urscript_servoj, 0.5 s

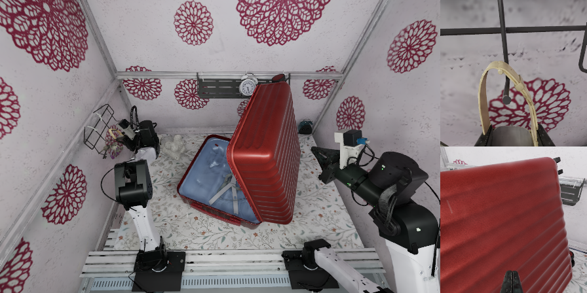R joints 10 49 88 -50 -15 -2, 207 -216 479, 88 44 -18, 44 -90 0, 0. L joints 9 119 84 23 -67 -11, 484 537 244, 24 97 -9, 97 -24 1, 37. Camera -128 71 891, 65 -2 -76, -1 -100 1
servoj([0.1799, 0.8539, 1.5303, -0.8780, -0.2695, -0.0406]) # right
rq_move(255) # right
servoj([0.1619, 2.0793, 1.4631, 0.4016, -1.1671, -0.1899]) # left
rq_move(151) # left

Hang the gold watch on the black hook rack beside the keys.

servoj([0.0956, 2.0357, 1.4103, 0.3514, -1.2318, -0.2457]) # left
rq_move(112) # left
